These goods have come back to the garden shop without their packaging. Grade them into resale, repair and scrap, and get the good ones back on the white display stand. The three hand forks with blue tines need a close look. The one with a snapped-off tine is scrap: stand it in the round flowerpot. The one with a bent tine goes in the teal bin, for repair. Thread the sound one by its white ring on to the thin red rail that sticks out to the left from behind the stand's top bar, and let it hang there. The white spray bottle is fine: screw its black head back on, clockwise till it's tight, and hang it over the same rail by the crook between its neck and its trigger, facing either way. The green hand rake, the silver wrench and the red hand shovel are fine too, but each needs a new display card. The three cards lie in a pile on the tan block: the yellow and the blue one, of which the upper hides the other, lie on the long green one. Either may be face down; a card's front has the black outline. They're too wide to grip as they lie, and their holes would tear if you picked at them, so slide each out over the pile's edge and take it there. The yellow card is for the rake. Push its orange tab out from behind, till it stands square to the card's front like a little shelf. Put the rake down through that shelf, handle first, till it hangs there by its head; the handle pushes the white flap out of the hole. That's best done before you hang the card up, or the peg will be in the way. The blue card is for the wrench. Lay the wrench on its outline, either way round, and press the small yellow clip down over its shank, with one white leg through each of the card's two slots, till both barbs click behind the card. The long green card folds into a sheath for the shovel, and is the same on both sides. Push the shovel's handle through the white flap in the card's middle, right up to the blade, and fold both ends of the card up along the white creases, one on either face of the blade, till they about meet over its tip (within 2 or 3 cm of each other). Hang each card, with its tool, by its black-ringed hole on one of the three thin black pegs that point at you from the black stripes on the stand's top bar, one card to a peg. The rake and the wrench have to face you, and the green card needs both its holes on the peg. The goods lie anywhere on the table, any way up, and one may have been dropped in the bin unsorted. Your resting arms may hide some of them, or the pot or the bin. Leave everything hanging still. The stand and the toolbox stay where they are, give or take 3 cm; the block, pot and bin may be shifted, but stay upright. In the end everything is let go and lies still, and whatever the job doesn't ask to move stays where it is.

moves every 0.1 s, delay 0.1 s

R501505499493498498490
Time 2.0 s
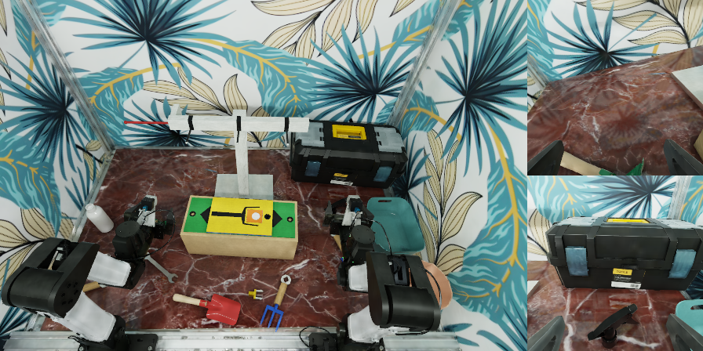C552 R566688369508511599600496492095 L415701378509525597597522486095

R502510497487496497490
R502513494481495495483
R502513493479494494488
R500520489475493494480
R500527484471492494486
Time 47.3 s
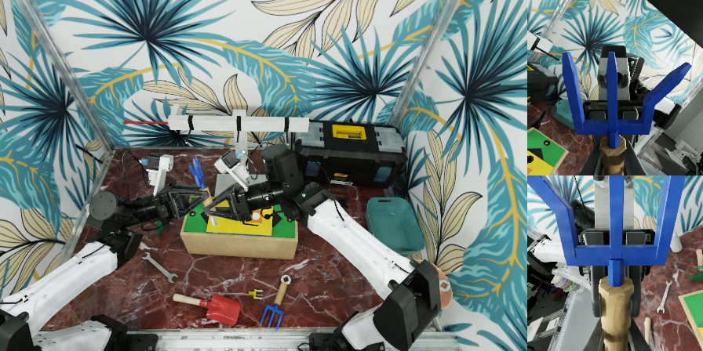C552 R474635332404522485501559581019 L478631340596475511494443418021

L501501499500501501521
hold
R500497499
R500497499
R500496499
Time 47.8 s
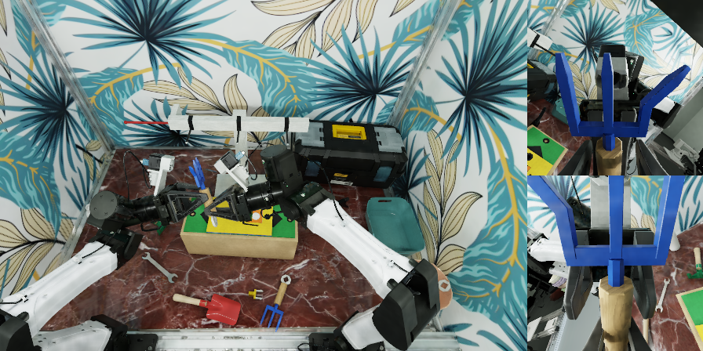C552 R474636333404524486502559581019 L478631339596476510494442419043

R500497499 L488501498
R500497499 L476504496
R500497499 L469506495
R500497499 L470504490
R501498499 L482498487503502499500
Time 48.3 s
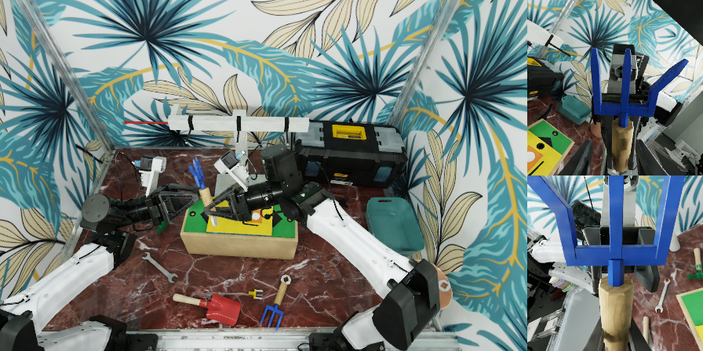C552 R474635333404523486502559581019 L472634341596477513496441420043

R501498499 L491495487503503499500
R501499499 L497494489503502499500
L497496493
L497497495
L497498496
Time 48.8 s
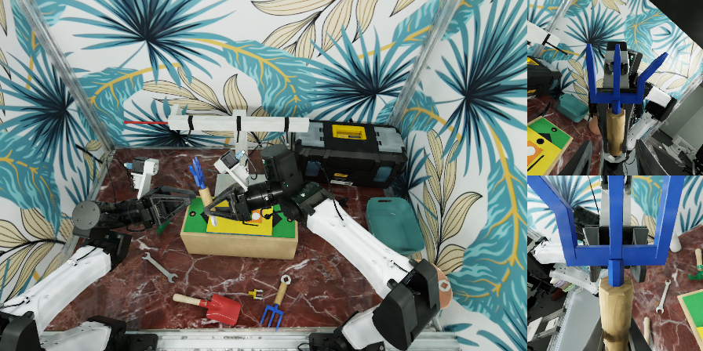C552 R474635333404523485501559581019 L469634338597476510494442419043

L497498497
L498499499
hold
hold
hold
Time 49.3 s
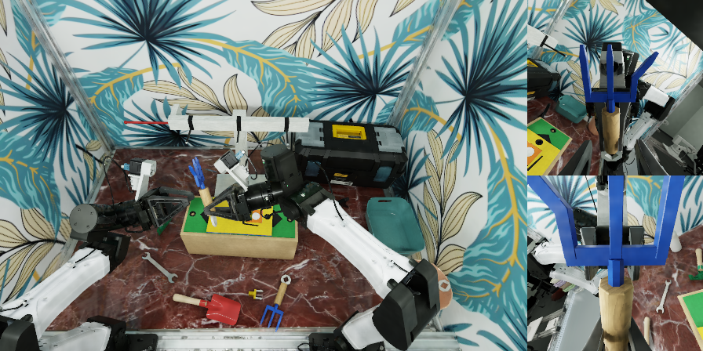C552 R474635333404523485501559581019 L468633337596476510494443418043

R511505501499503497490
R523510503497505494490
R542520506495508489490
R557530508493511484490
R567539506491512479490
R572546503489511477490
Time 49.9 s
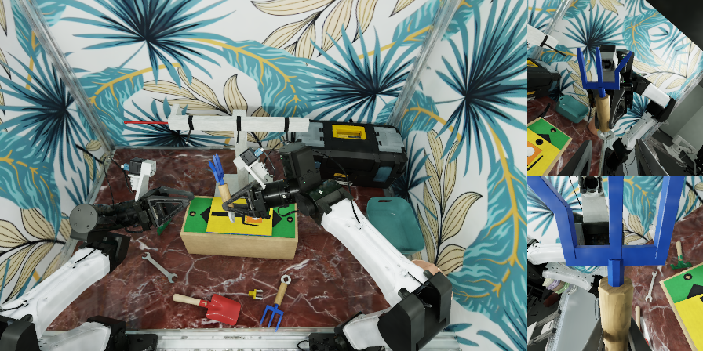C552 R486637337405529495514560579020 L468633337596476510494443418043

R574548501488511475490
R576545500488511475490
R567538496489509478490
R559535494489506480490
R553535494489505481490
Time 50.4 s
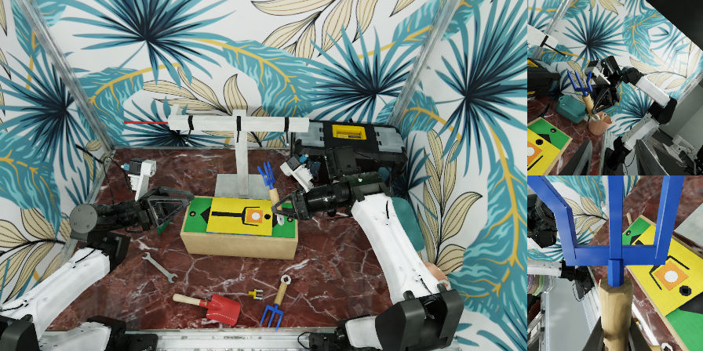C552 R514649342415552509544560567020 L468633337596476510494443418043

R551534496489505482490
R557534497489506481490
R561534497488507480490
R569536499487509479490
R574538499486510477490
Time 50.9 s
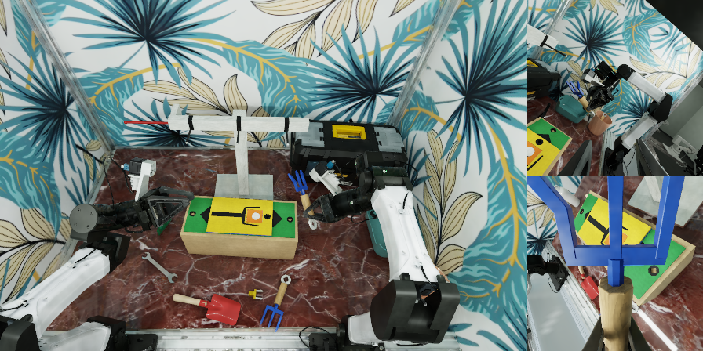C552 R535659345430569515565554554020 L468633337596476510494443418043

R578539499485510477490
R579539499485510476490
R579539498484510477490
R579539498484511477490
R580538500485511477490
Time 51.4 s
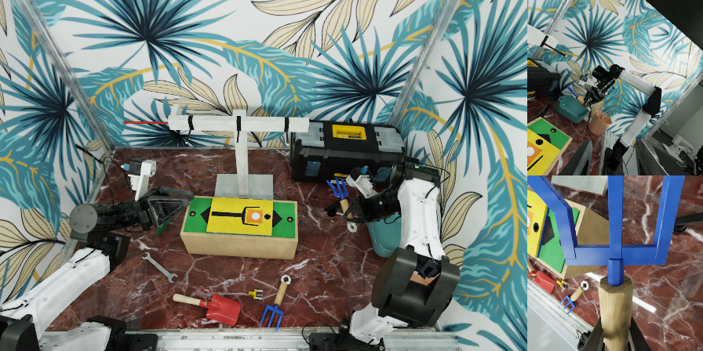C552 R565672350455587517586538533020 L468633337596476510494443418043

R581538501485511477490
R582537502486512476490
R583537503486512476490
R575533501487512478490
R568529501487512481490
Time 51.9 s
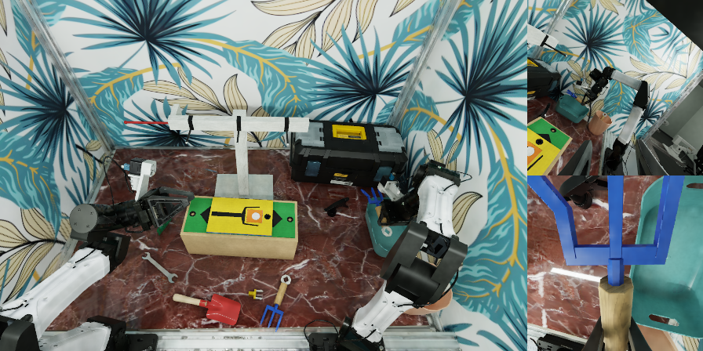C552 R594686354483598511598516513020 L468633338596476510494443418043

R551522498489510485490
R538517496490508489490
R521511492492505494490
R511508491493503497490
R505506490493502499490
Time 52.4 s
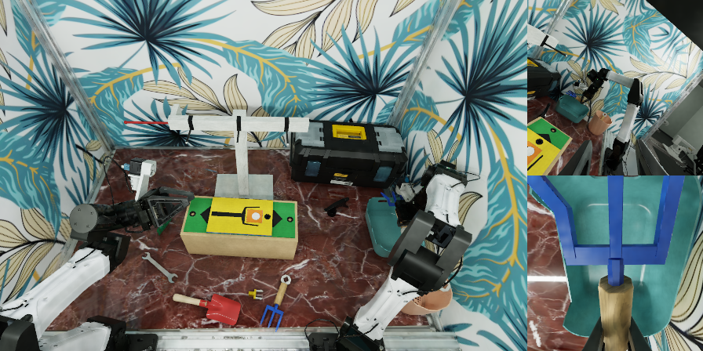C552 R610692357500600506600500503020 L468633338596476510494443418043

R503506490493501500490
R502506490493501501490
R501507491494501501490
R500506491494501502490
R499505492495501502490
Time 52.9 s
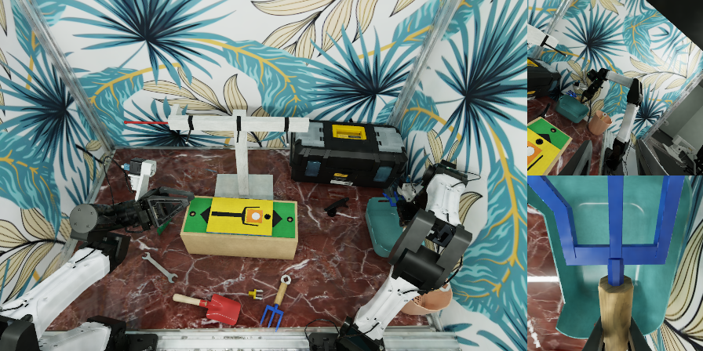C552 R612693357502600505600498502020 L468633338596476510494443418043

R498503494497501501490
R498500496
R499499498
R498500499
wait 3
R499512500
R499524500
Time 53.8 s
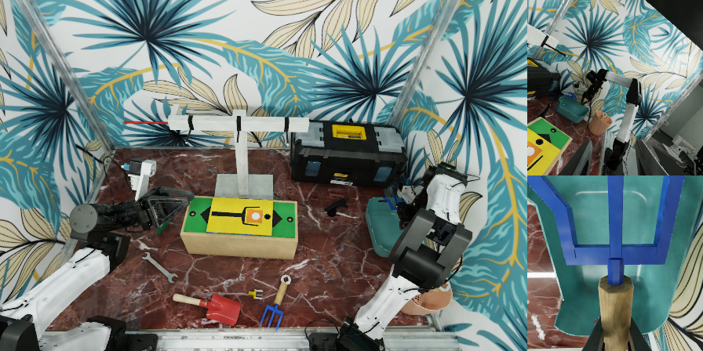C552 R611694355501600501600499501020 L468633338596476510494443418043

R500535501
R503537505
R505527509503499498490
R506525510503499498490
R505525510503499498490
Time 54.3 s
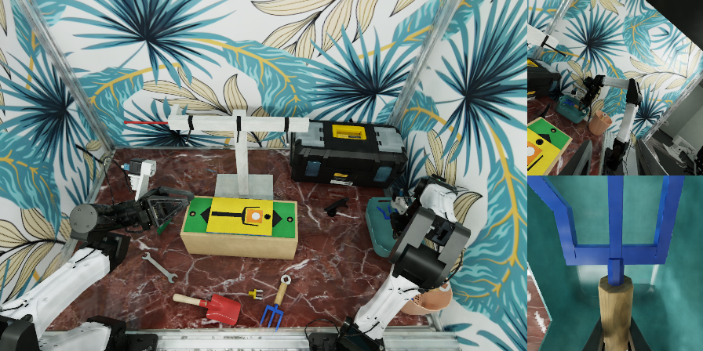C552 R610705353500600499600500501020 L468633338596476510494443418043

R503528506
R502526505
R503522506
R503518507
R502517505
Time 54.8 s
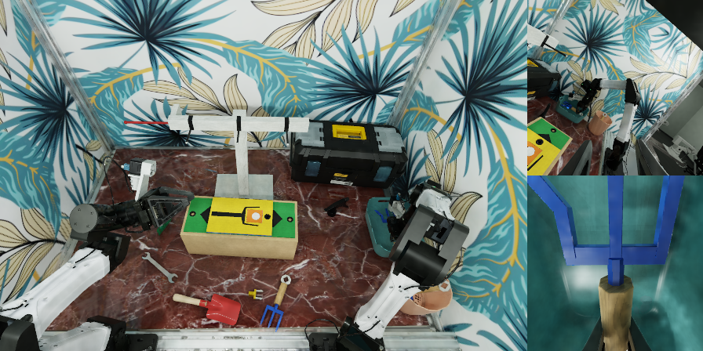C552 R611712354501600500600499501020 L468633338596476510494443418043

R501515504
R501515503
R501515503
R500516503
R500514502
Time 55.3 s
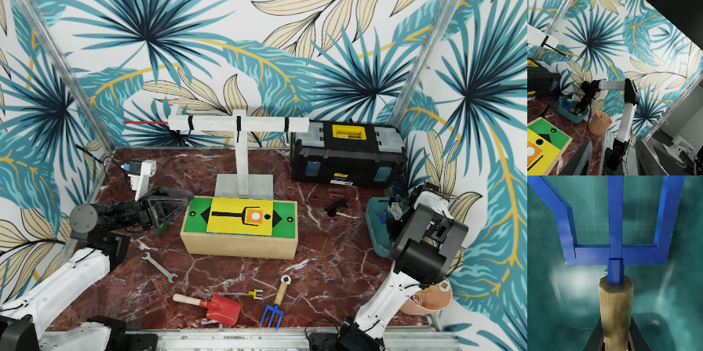C552 R611716354501600501600499501020 L468633338596476510494443418043

R500511502
R500508502
R499507502
R499507502
R499507501
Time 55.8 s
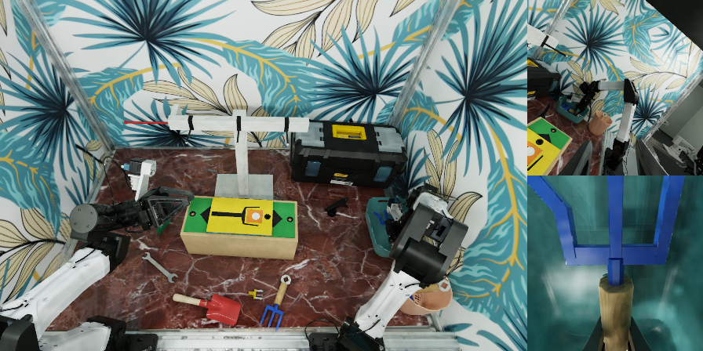C552 R611717355501600501600499501020 L468633338596476510494443418043

R499505501
R499502500
hold
hold
R500499500500500500516
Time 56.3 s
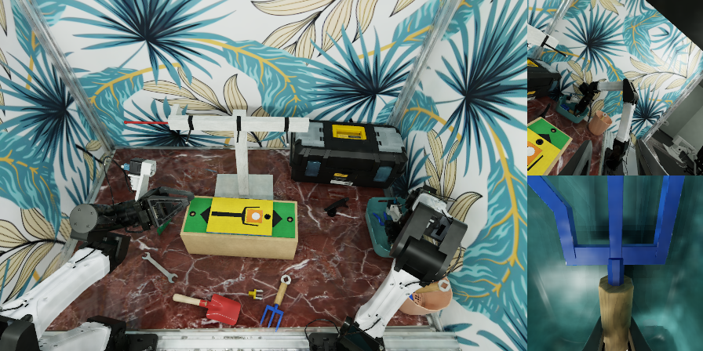C552 R611719354501600501600499501020 L468633338596476510494443418043

R500499500500500500516
R500499500500500500514
hold
hold
hold
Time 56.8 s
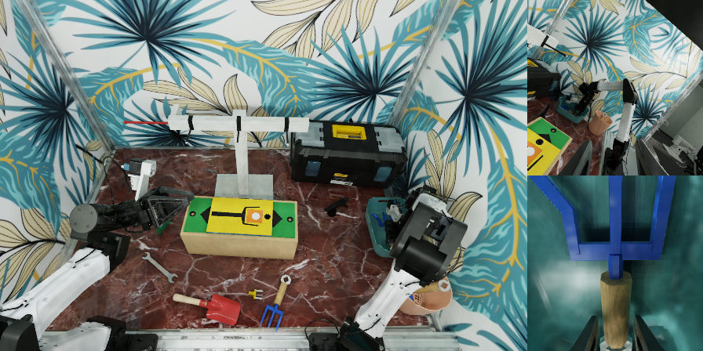C552 R611719354501600501600499501034 L468633338596476510494443418043

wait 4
R500486501 L491496506502496500500
R500473500 L482493513504492500500
R501460501 L467485524508485500500
R502449502 L457478529512480501500
R498443501 L448469534516476501500
R495442499 L444465537518474501500
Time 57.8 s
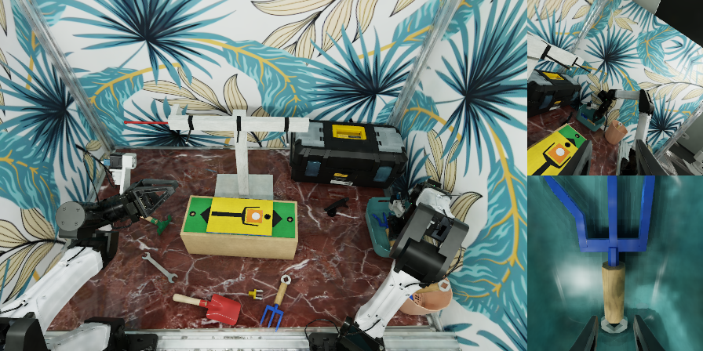C552 R612711356501600501600499501034 L456631348593475527510447416043

R480448497504500499495 L449467535517476501500
R466453498506501498495 L455471532515479501500
R444454499510501498488 L468476522512484501500
R430454500512501499490 L477479515511488501500
R422460502511502501485 L489485507508493501500
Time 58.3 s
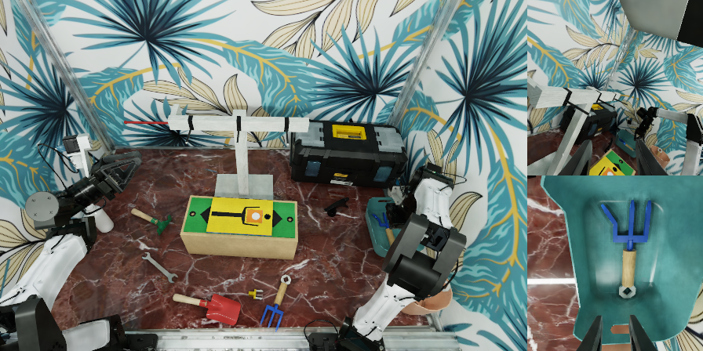C552 R602693356505600508600495503023 L436622363582471550536460416043

R420465504510503503490 L495488504506497501500
R418475505508503505490 L498490501504499501500
R417481504506504505495 L499490501504499501500
R418485503508506504493 L499491500504499501500
R419485503511508502500 L500491500503500501500
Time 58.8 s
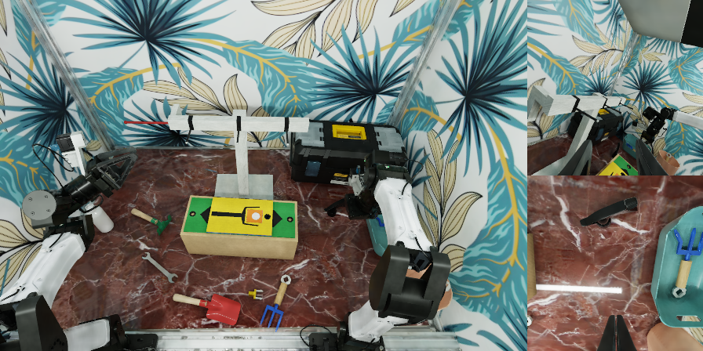C552 R567682358501598519600497509001 L434621364580469552540463416043

R422483504515510502500 L500492500
R424478510520512502500 L500495500
R429474516520514503500
R432472519519515504500
R447472522515515504500
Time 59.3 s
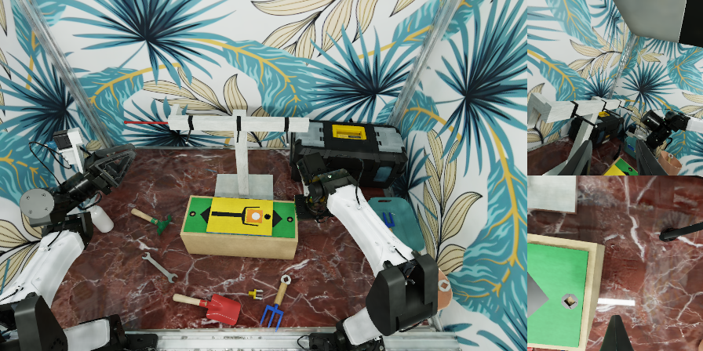C552 R532678357500595531600497509000 L434619364580468551540465415043

R457475524512514503500
R471483520508512502500
R479487513506509501500
R483490508504507500500
R485492507503506500500
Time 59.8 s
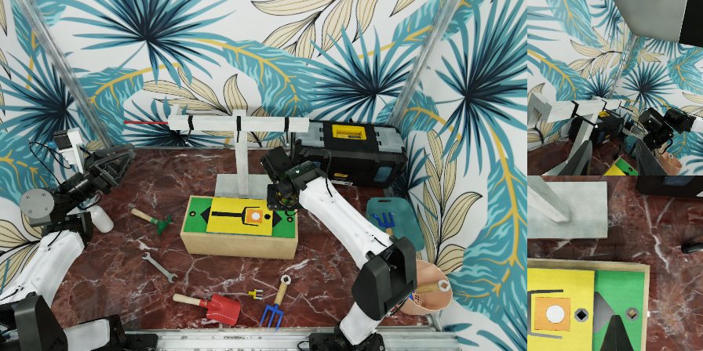C552 R516672362501592539600500499000 L434619364580469551541465415043

R487500507503505500500
R490508506503504500500
R495515505503503500500
R497521506504502500500
R497516507504502500500
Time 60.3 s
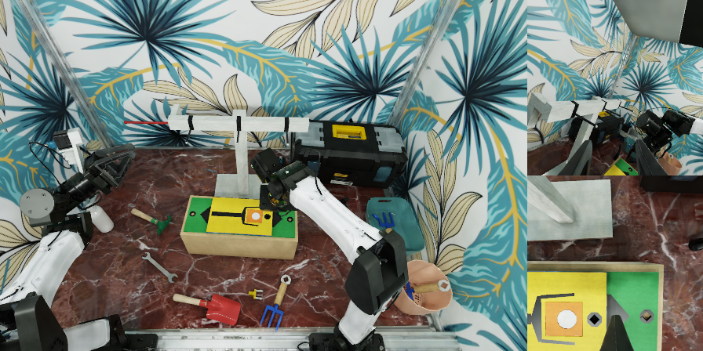C552 R512676362502592538600499496000 L434619364580469551541465415043

R496505509505502501500
R495495510506502501500
R496495509505502501500
R497496507505501500500
R497496507505501500500
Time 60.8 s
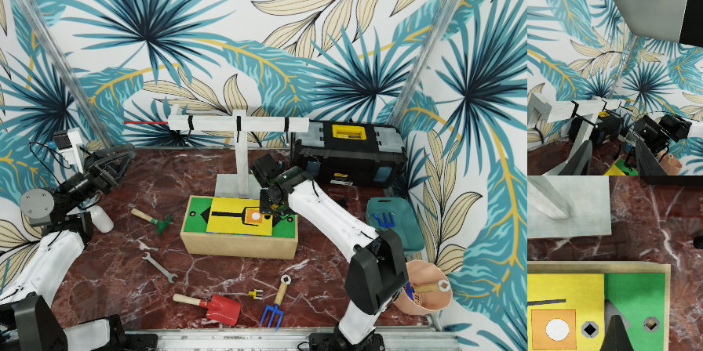C552 R512679363503592538600499496000 L434619364580469551541465415043

R497496506504501500500
R499498504
R500499502
hold
hold
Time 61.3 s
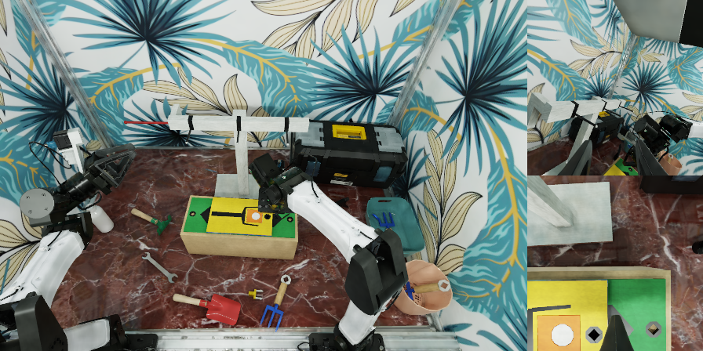C552 R511678364503591542600499495000 L434619364580469551540465415043

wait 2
R499504500
R499508499
R499511499
R500512498
R500510499
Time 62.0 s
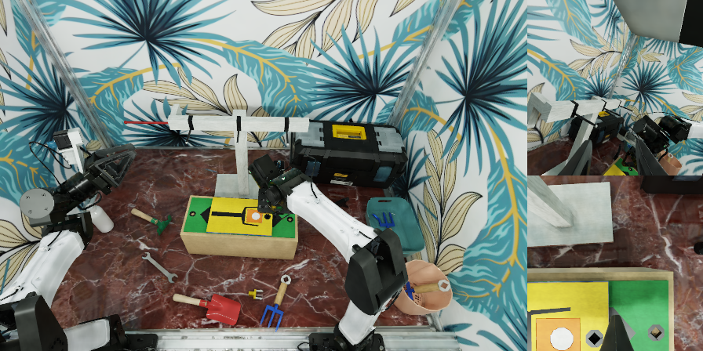C552 R511680364503591542600499495000 L434619364580469551540465415043

R500509500
R501510499
R501511499
R501509499
R501505499
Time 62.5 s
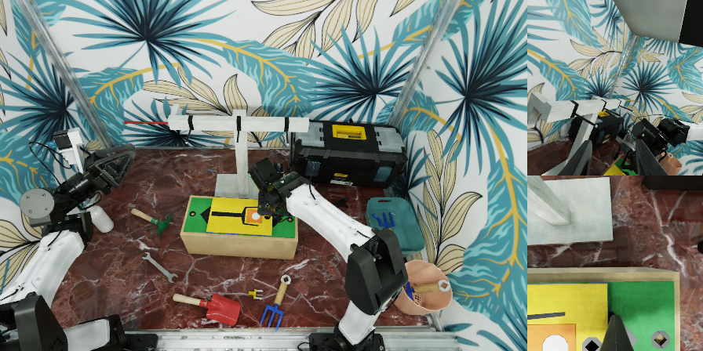C552 R511683364503591542600499495000 L434619364580469551540465415043

R500504499
R501504499
R501504498
R501504498
R501504498
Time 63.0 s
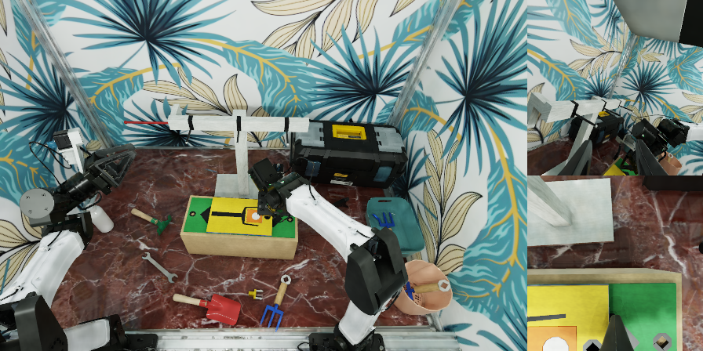C552 R511683364503590543600500495000 L434619364580469551540465415043

R501503499
hold
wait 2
R497500498500499500500
R495500497500498500500
R493500496
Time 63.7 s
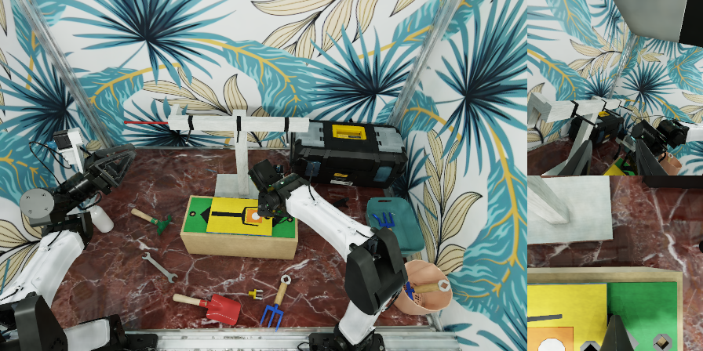C552 R511684364503591542600499495000 L434619364580469551540465415043

R492500495500497500500
R492500495
R492500495500497500500
R494499497
R497499498
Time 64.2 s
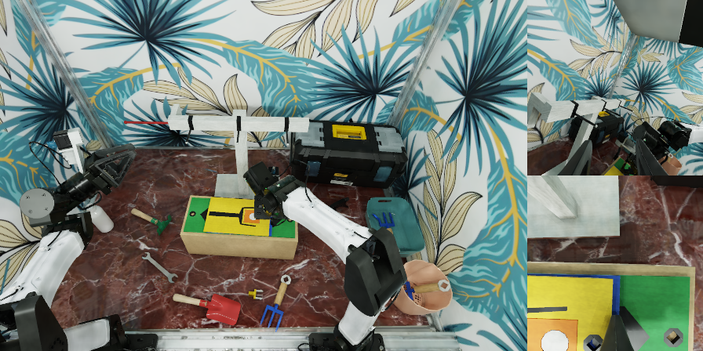C552 R508684362502591542600499498000 L434619364580469551540465415043

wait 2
R497501500500501500500
R494502500500502501500
R490503500500503501500
R487503501500504501500
R481503501499503501500
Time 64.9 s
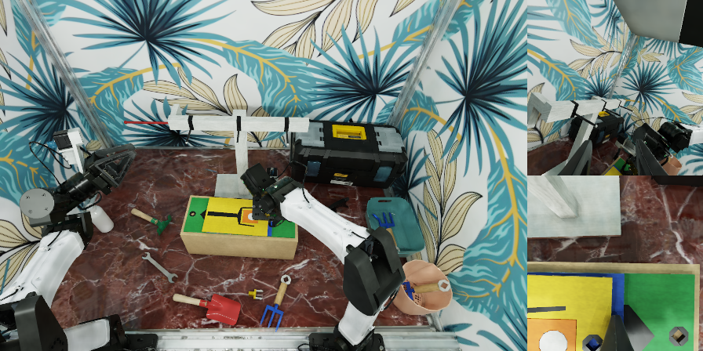C552 R507684362503590543600498497000 L434619364580469551540465415043

R476503500
R475503498
R476503496
R484503495497501501500
R486503495497501500500
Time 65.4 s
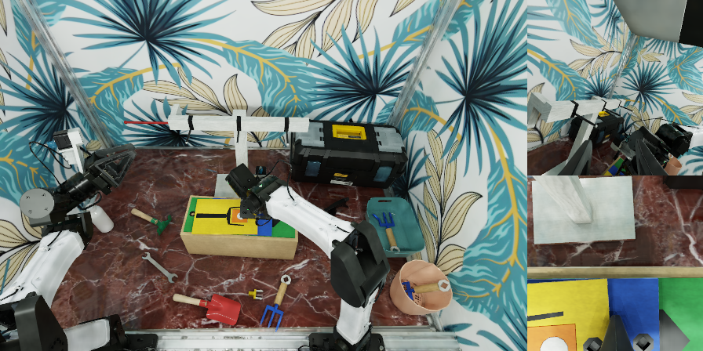C552 R498684363503589545600499495000 L434619364580469551540465415043

R488503495496501500500
R485503495496500500500
R488503495496499500500
R490503494496499500500
R490503494496500501500
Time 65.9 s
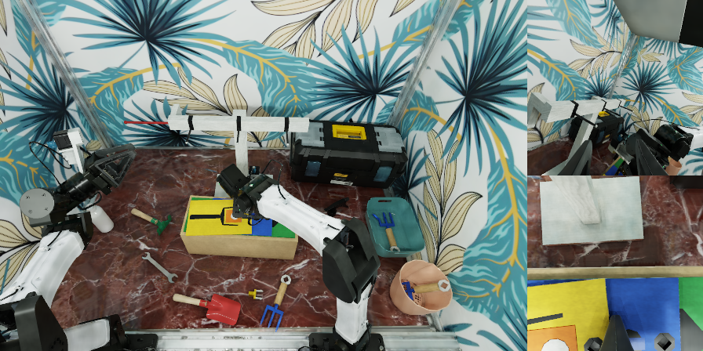C552 R494684364503589545600499494000 L434619364580469551540465415043

R488503494497500501500
R487503494497499501500
R490503495496499500500
R493503495496499500500
R496503495496499500500
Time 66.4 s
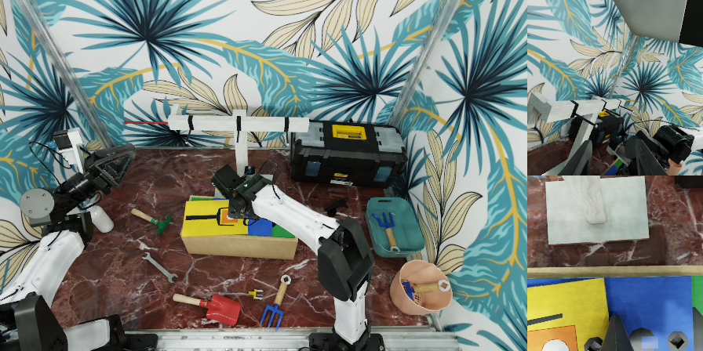C552 R491684364503589545600499494000 L434619364580469551540465415043

R497503494496499501500
R497503494496499501500
R497503494496499501500
R497503495497499500500
R498503495
R499503496
R499503496
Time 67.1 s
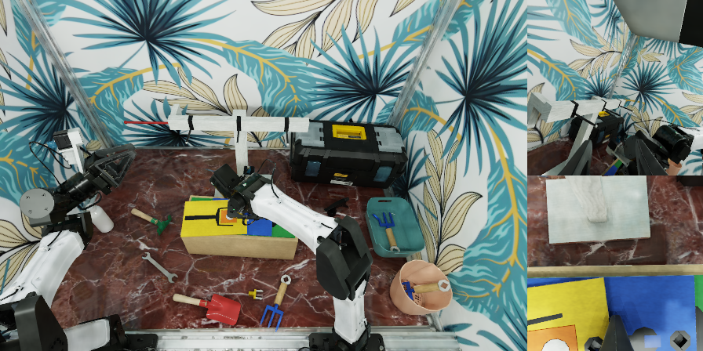C552 R490684363503590544600499494000 L434619364580469551540465415043

R499503497
R500503497
R500503497
R500503498
R500502498
R500502498
R500502499
R500502499
R500502499
R500502499
R500502499
R500502499
R500502499
R500502499
R500502499
R497502498
R494501498
R489501497
R486501497
R482501495
R480500496
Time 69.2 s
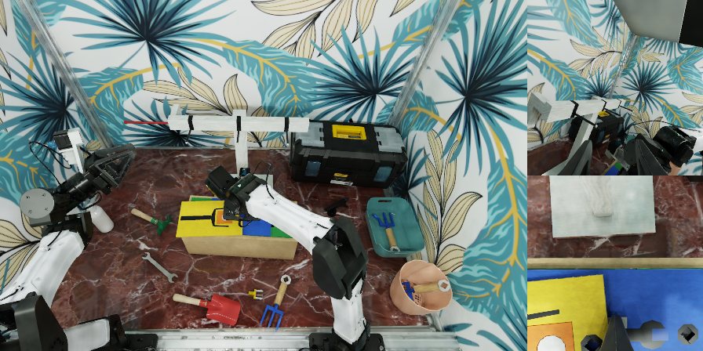C552 R487685361504591542600498495000 L434619364580469551540465415043

R484500499
R485500499
R487500499
R486499499
R487499500
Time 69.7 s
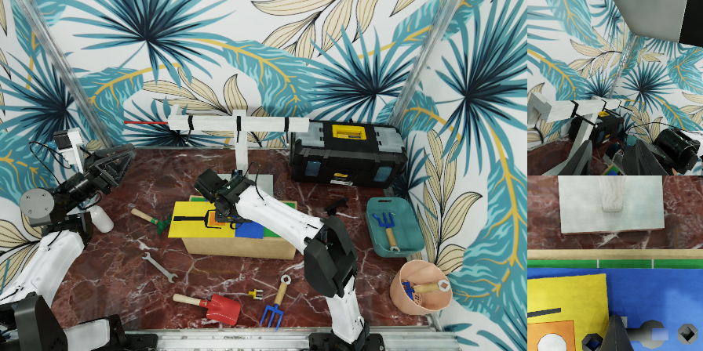C552 R482685360504591542600498495000 L434619364580469551540465415043

R488499500
R488500501
R487499501
R486499501
R489499502
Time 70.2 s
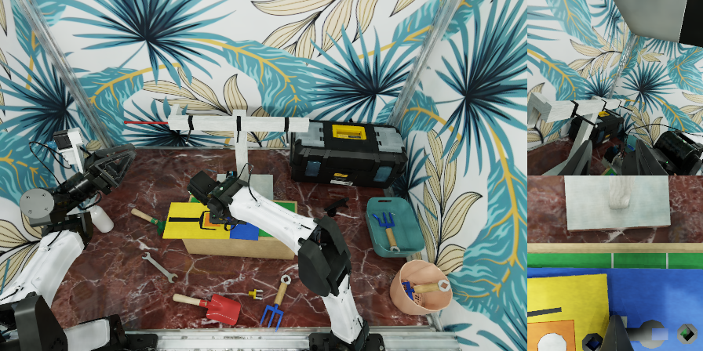C552 R479685359505591542600497495000 L434619364580469551540465415043

R492499503
R494500503
R495499504
R495499504
R495499504
R495499504
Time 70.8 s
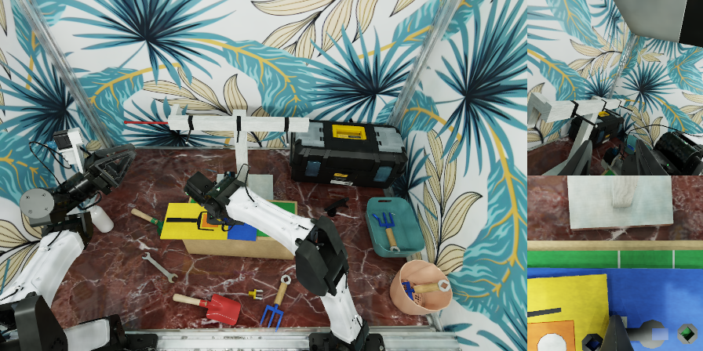C552 R477685358505591541600497495000 L434619364580469551540465415043

R495499504
R496499504
R497499504
R498499503
R498499503
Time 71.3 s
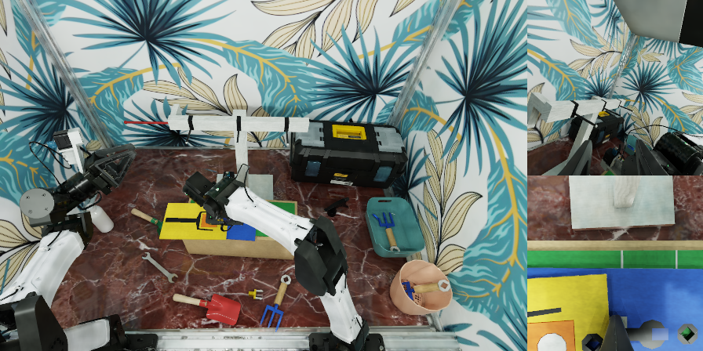C552 R477685358504591542600498495000 L434619364580469551540465415043

R498499503
R498500503
R499500503
R501500502
R501500502
R501500502
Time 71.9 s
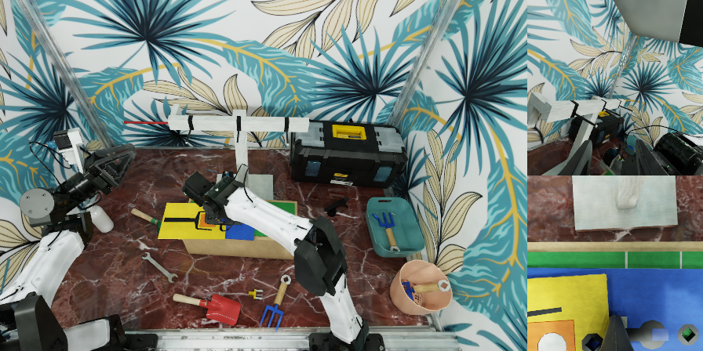C552 R476685358503591542600499495000 L434619364580469551540465415043

R502500501
R502500501
R502500501
R502500501
R502500500
R502500500
R507498502
R511496503
R511496503
R509496501
R511488502
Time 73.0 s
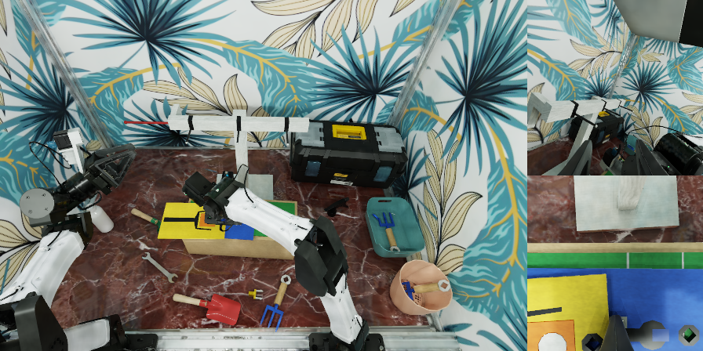C552 R475685359502590543600500495000 L434619364580469551540465415043

R512481502
R512467502
R512454501500500500500
R505450499503501502514
R502455495504502503506
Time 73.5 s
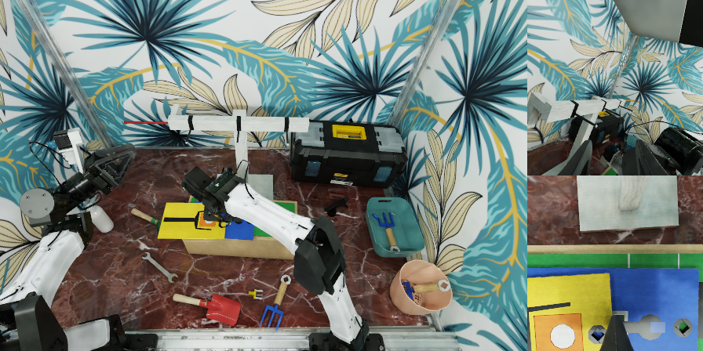C552 R475680359500591541600502495001 L434619364580469551540465415043

R488466487507504509500
R474472481510506515500
R457473476514509524507
R448464477519513533507
R451453490522518540509
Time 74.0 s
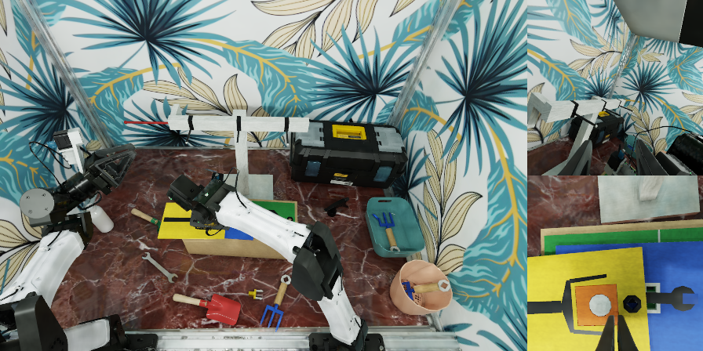C552 R464680351492590544599513493006 L434619364580469551540465415043

R455445503523522544506
R465444515522522542506
R472446520520521538500
R479446519518518533500
R483444517517516531500
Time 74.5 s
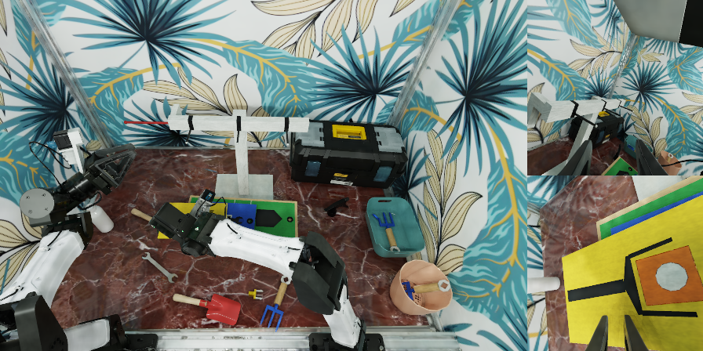C552 R449679347471574561585549481016 L434619364580469551540465415043

R486444513516514529506
R488445510515513527506
R489443507514511526505
R489441505514510525500
R491443503514509524500
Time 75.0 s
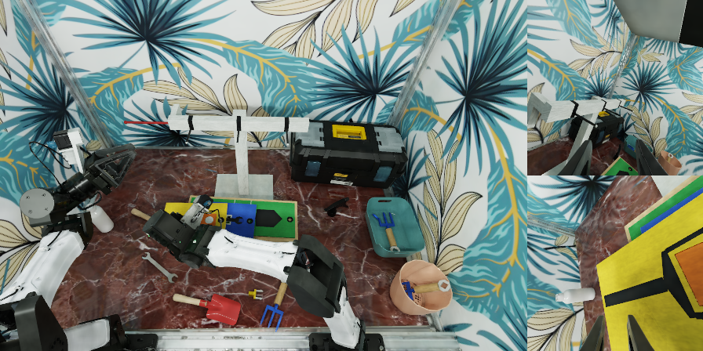C552 R442675348462558572568571479023 L434619364580469551540465415043

R492443500514509524500
R492443497513509524500
R491441495513508524500
R490440490513508525500
R490443486513508526500
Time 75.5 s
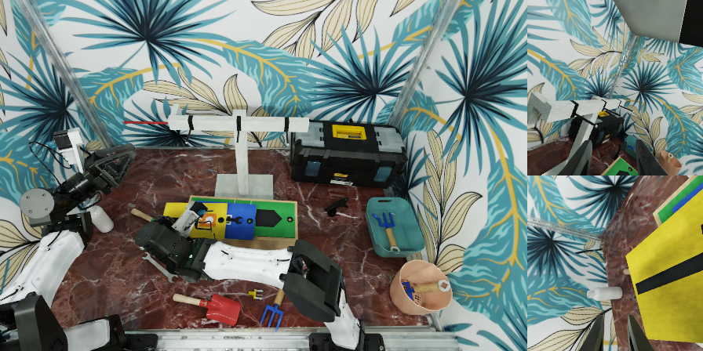C552 R435670344454542578551585484023 L434619364580469551540465415043

R490448479513509527500
R489451475513510529500
R492464475513513528500
R496477478512516526500
R506495486510520521500
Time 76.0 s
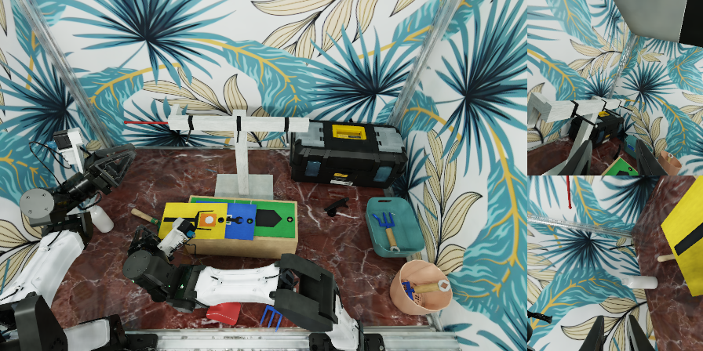C552 R427664332449519584526596494023 L434619364580469551540465415043

R513505491508523518500
R523517497507527514500
R529527500506529512500
R533528501504528509500
R534525502503526507500
